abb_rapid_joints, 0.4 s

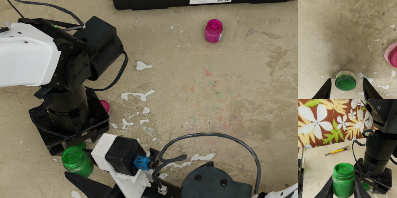R joints 74 97 22 72 13 0, 145 82 157, 47 88 -3, 88 -47 1, 33. L joints -38 107 65 -50 0 -65, 251 113 20, -1 1 -100, 46 -89 -2, 51. Camera -112 1 716, 54 -1 -84, -2 -100 0
T_ROB_R: MoveAbsJ [74.4,96.6,22.4,72.3,13.4,-0.4], vmax, fine, tool0;
T_ROB_R: g_MoveTo 32.6;
T_ROB_L: MoveAbsJ [-37.6,107.2,65.4,-49.5,0.0,-65.2], vmax, fine, tool0;
T_ROB_L: g_MoveTo 51.2;

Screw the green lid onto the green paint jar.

T_ROB_R: g_MoveTo 26.6;
T_ROB_L: MoveAbsJ [-37.6,107.4,65.3,-49.2,0.0,-65.2], vmax, fine, tool0;
T_ROB_L: g_MoveTo 14.8;
